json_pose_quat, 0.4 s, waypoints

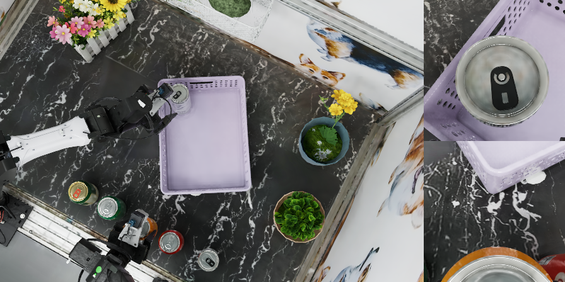R 140 -118 112, 70 -1 -72, 3 -100 5, 66. L 466 -7 129, 66 -30 -69, -43 -90 -1, 78. Camera 216 -291 1483, 16 9 -98, 47 -88 0
{"right": {"position": [0.140, -0.118, 0.112], "rotation": [0.017, 0.926, 0.022, 0.377], "gripper": 0.066}, "left": {"position": [0.466, -0.007, 0.129], "rotation": [0.080, 0.897, -0.204, 0.384], "gripper": 0.078}}

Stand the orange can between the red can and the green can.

{"right": {"position": [0.141, -0.109, 0.090], "rotation": [-0.001, 0.926, 0.015, 0.377], "gripper": 0.025}, "left": {"position": [0.495, -0.024, 0.116], "rotation": [0.093, 0.888, -0.205, 0.401]}}
